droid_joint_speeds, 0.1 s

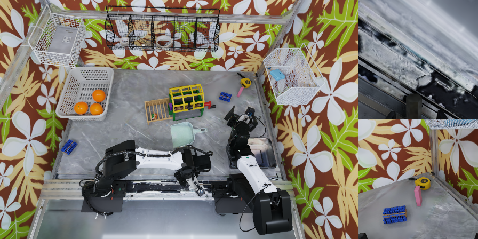R joints 6 52 17 26 28 11, 321 -345 203, 92 -37 -13, -38 -91 -13, 92. L joints -80 116 83 -51 9 64, 40 -87 30, -14 -11 -98, -55 83 -1, 34. Camera -161 -26 981, 49 -2 -87, 0 -100 2

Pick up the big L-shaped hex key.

[0.00, 0.00, 0.00, 0.00, 0.00, 0.00, 0.00, 0.00, 0.01, 0.01, 0.00, 0.00, 0.00, 0.62]
